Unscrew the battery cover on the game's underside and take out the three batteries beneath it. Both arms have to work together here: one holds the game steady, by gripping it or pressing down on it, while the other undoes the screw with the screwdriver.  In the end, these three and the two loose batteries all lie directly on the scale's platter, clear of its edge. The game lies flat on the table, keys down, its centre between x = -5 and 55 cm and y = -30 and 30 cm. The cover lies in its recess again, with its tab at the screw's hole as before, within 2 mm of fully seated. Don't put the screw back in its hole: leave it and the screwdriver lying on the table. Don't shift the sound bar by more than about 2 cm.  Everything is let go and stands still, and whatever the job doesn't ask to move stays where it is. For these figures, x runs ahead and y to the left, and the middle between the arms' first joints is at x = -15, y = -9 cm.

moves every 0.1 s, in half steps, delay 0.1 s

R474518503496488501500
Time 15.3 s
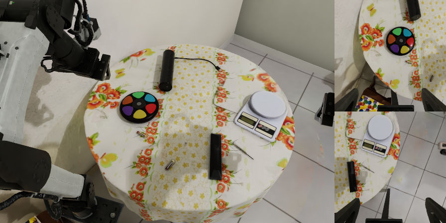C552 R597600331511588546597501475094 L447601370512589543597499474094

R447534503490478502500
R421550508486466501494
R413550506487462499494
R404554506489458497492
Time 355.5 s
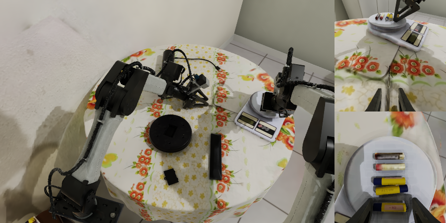C552 R598665395512586549598499478053 L539668404592538492491499400025

R494498501500498502494 L500496502
R494498501
R496498501
R496498501
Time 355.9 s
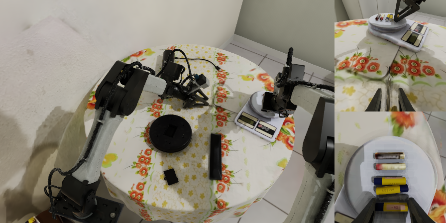C552 R598665395511586549598500478047 L539668404592538492491500400025

R496498501500498502509
R496498501500498502509
R496498501500498500506
R496498501
R496498501
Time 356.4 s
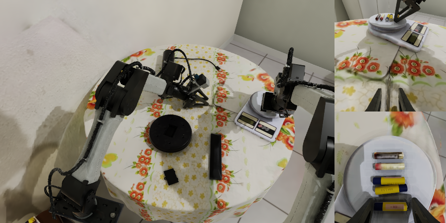C552 R598665395512586549598499478056 L539668404592538492491500400025

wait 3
R500482500 L494480501
R500466500 L490462501
R500442500 L484444502
R501418506 L482426501
R501398498508500498500 L488414493497500503500
R502386485512500499500 L491412488493498506500
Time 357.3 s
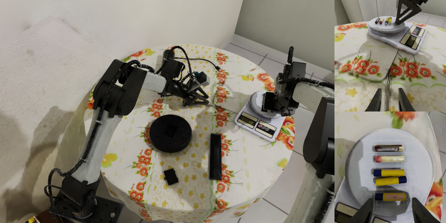C552 R598662392510589544598499478056 L539663403592538492491501400025

R501384456512502499511 L497428466483494515505
R501388438510502499511 L505444445473492525505
R502396411504502501514 L508462426466486537508
R502402394500502502509 L511476406460484547506
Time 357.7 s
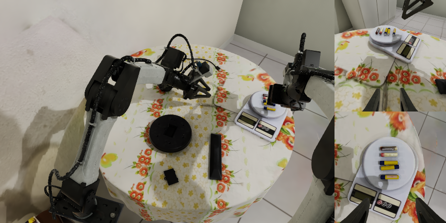C552 R597645384512587548598499478068 L540652400591541492492498400030

R500402385500500502514 L504486394459480558510
R496400379500500502510 L492494387458476564507
R494400380500500502513 L474502381460472572511
R494402378499500502508 L458508374464470577508
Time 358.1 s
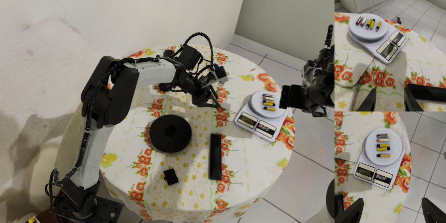C552 R598628366513587548597499476086 L544648384579560487498481402042

R492410380497500505506 L441514373471468582511
R493412384495498505500 L426520372478468584507
R493412399 L408526375487468588511
R493410409 L390534375494468590508
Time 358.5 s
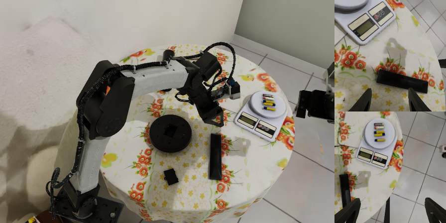C552 R598614346513588546597499474093 L542648363556581486514473405056

R490420418 L371546380504470590507
R490426426 L356554386510470590500
R491448455502496501500 L350552404514474579500
R493468479504496501500 L355544423517476568500
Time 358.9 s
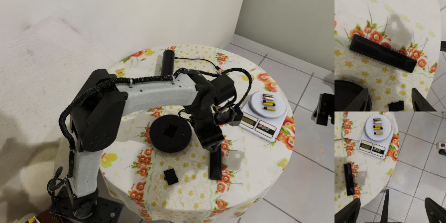C552 R598602332513588545597499474093 L530654341521597492530486406064

R494484500504496501500 L364538446514480548500
R498486509506496500500 L378532457513484534500
R501484512508498500500 L392530465510488522500
R501482514510498499500 L410528471508490515500
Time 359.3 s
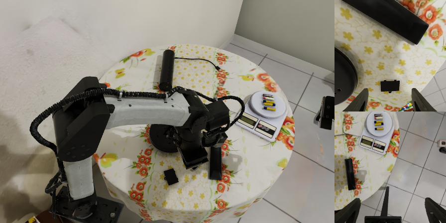C552 R597602330511589543597500476093 L513659331504600496536494407064

R503484514510500499500 L424530476507492511500
R505486511508500498500 L428532477506492509500
R505490511506500499500 L445524485506494509500
R504492509 L461514493506494507500
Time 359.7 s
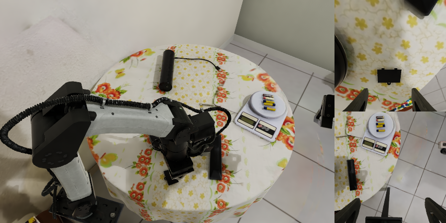C552 R596600330510589545597501476093 L505663327503600496537495407064

R504496509 L476506502506494507500
R506498507 L476506502506494509500
R503500505 L471508499504494509500
R503500503 L469506500505496511500
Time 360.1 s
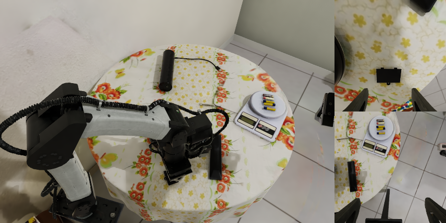C552 R597599331511588547597501476093 L505663327504600497538496407064

L473506501504496509500
L482502501504498507500
L485502498501498506500
L489502497
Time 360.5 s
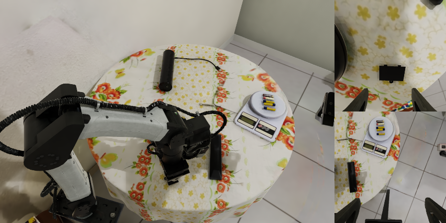C552 R597599331511587547597501476093 L503664328502600500539499408064

L491500496
L493500496
L495500497
hold
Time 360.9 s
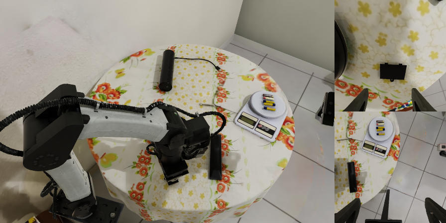C552 R597599331511588547597501476093 L502664327501600500540500408064

hold
hold
hold
L505518497499504496500
L507534496500508494500
